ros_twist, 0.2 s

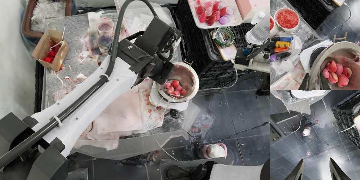R 240 -367 231, -1 1 -100, 88 -48 -2, 44. L 339 -139 133, 18 -52 -83, -69 -67 27, 17. Camera 118 1 682, 28 -8 -96, -10 -99 5

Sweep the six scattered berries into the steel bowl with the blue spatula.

right_twist: {linear: {x: 0.000, y: 0.000, z: 0.000}, angular: {x: 0.00, y: 0.00, z: 0.00}}
right_gripper: {position: 0.046}
left_twist: {linear: {x: 0.007, y: -0.010, z: -0.020}, angular: {x: 0.00, y: 0.00, z: 0.00}}
left_gripper: {position: 0.001}
